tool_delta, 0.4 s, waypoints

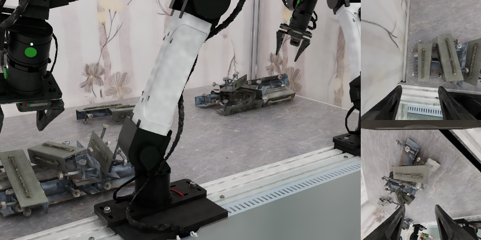R 344 238 1444, -31 95 -6, 89 27 -36, 59. L -268 233 703, -32 88 35, 82 6 57, 67. Camera 401, 0 30 95, 100 0 0

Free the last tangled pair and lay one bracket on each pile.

R480456503502502465509 L538513439497498501486
